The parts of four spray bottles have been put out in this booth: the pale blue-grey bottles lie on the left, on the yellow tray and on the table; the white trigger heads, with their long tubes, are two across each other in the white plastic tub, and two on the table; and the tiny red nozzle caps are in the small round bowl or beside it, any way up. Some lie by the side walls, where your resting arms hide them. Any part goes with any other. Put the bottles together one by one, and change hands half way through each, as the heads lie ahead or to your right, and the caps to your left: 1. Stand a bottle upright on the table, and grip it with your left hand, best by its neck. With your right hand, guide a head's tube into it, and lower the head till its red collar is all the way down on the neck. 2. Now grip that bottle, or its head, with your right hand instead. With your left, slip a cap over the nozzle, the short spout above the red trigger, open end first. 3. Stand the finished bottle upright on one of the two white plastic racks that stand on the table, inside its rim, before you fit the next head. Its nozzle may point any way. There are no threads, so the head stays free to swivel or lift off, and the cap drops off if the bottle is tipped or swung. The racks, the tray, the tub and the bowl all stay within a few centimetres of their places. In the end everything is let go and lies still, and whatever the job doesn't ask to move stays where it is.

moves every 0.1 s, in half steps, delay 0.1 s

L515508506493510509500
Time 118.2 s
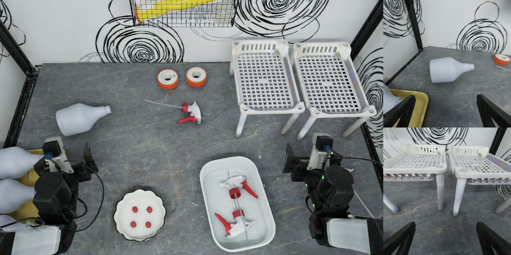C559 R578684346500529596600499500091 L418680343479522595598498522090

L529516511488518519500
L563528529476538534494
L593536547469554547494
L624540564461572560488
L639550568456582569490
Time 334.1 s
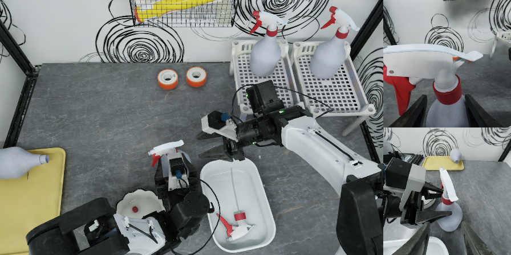C559 R504665335411543489489502599048 L486680334477511597597507522056

L518456448505502491500
L527444437508510487500
L532436431508518483500
L524450434504530482500
L515464437500540484500
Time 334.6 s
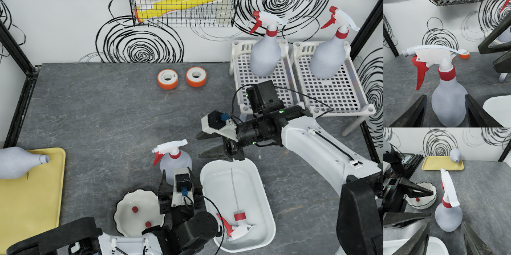C559 R504665335411543489489502599048 L490675322486511598599508513056

L504480446492538481500
L509484453487534474500
R499500506502506500500 L510484465480516466500
R499496512504512502500 L503496474472502463500
R504496500507526507500 L497506477462486460495
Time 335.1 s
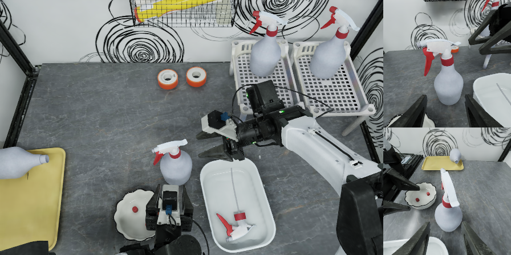C559 R504665336410542490490501599048 L487675313501521598600503498056

R510502487507536509500 L492510479455476455495
R519504474511554513500 L485516472443466449494
R520498480516568518500 L472526465433458448500
R508496487517582524500 L462536460422448443493
R496486502520592533500 L457544455414442442495
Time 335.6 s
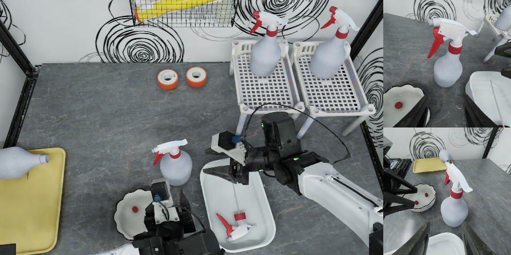C559 R508670322410537520522500598048 L485677309492556582594477525046

R469484527520594536500 L455548453408438441493
R454482547520596538500 L462544445406436439495
R444480564518590536500 L472536445406438437493
R448488569514582534500 L484526444409440433495
R473486563513568528500 L490516449413442432493
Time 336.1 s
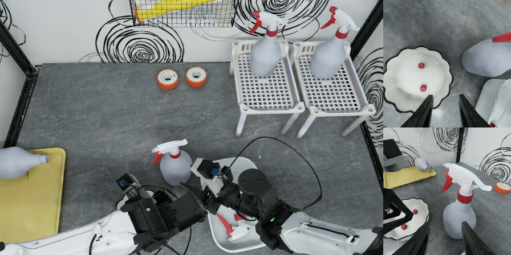C559 R494676321420528552554499584048 L474687304488591540569479570036

R487470559513554526500 L495510455419444432495
R503454547515540524500 L502504464433452438495
R508460535512528519500 L507504471446462446500
R510476521509520513500 L517506478464476460500
R506484515505514509500 L522510486478486467500
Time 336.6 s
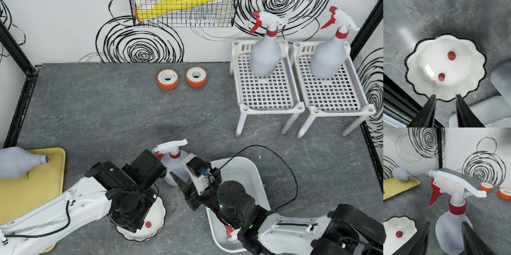C559 R492674327429520568569500572048 L468692299509600499536498593030

R505488513505512507500 L525520495491494477500
R503488510505510507500 L522534502496496481500
R503490508503508506500 L523540509500498486500
R501492506504506504500 L523542513504498486500
R502492504 L524534515506498487500
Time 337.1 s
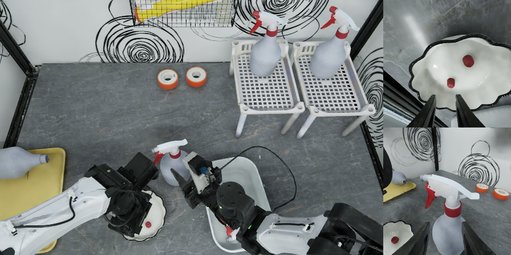C559 R493673328432518571572500569048 L467700296512599492534504594030

L526526515506498487500
L528514517506498487500
L528506515506498487500
L525500513506498487500
L523496513503498488500
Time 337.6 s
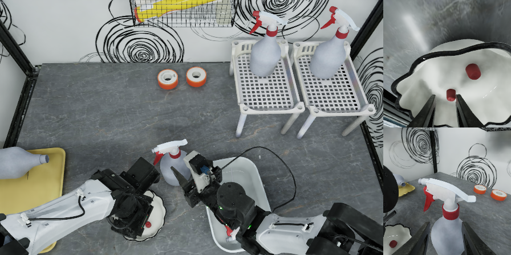C559 R493672328433516572573500568048 L467704297513599492534503594030

L521494510503498488500
L521494510503498488500
L523494511503498488500
L519494510503498490500
L513494508503500494500
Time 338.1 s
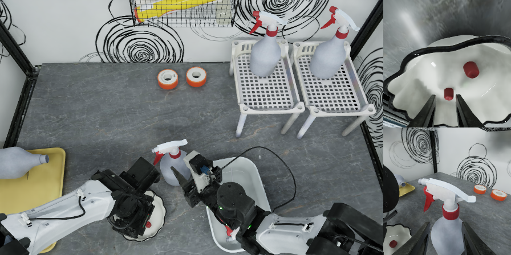C559 R493672328433516572573500568048 L469704297516598493534501594030

L507496505
L506496505
L504496504
L502496504
L502496504
L502496504
hold
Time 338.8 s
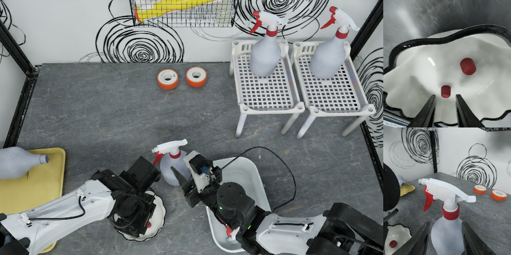C559 R493672328433516572573500568048 L470704298518598494533500594030

hold
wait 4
R497500506 L500502500
R497498512 L500504500500500500500
R491498525500500500496 L502510498
R486498535 L504516498
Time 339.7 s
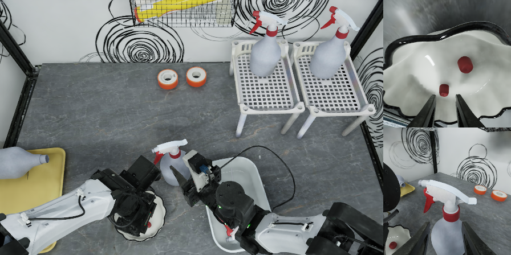C559 R491671329432516572573500568047 L470704298518598494533499594030

R484504538498500500495 L504522496
R482508534 L503528492
R488514521 L501526490
R492514513 L499522488
R499510508 L501518490
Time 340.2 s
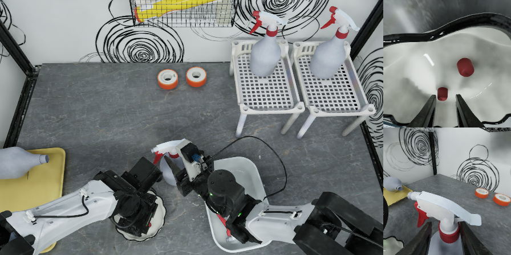C559 R488672335432516572573501568043 L471706298518598495533499594030

R501506506 L499514492
R504504504 L497514492
R504506504 L495514489
R504506504500500498494 L495514489496500502494
R502504502500500498494 L497512492498500502494
